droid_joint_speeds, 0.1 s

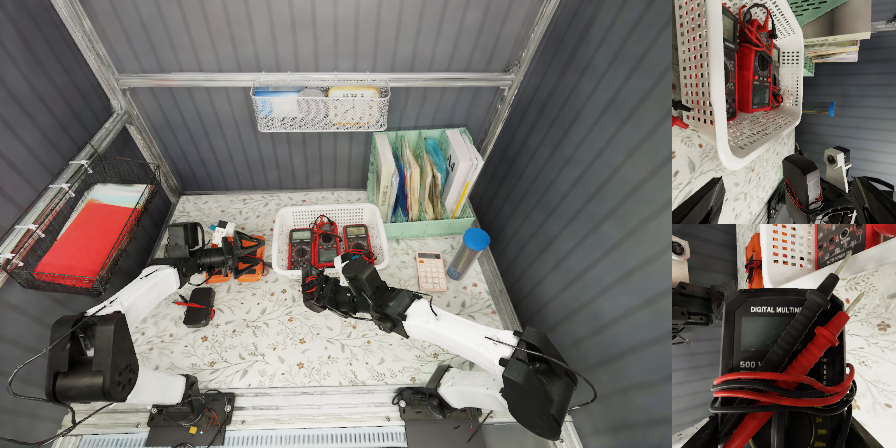R joints 46 70 41 -5 -15 66, 222 -5 165, 35 76 -55, -1 -58 -81, 66. L joints 1 84 50 -11 61 -43, 342 159 185, 35 -88 -33, 4 -34 94, 85. Camera -119 -49 873, 63 -1 -78, -3 -100 0

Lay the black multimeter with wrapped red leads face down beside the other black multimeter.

[-0.21, -0.03, -0.28, 0.74, -0.30, 0.36, 0.71, -0.27, 0.07, -0.33, 1.23, -0.03, -0.96, 0.00]
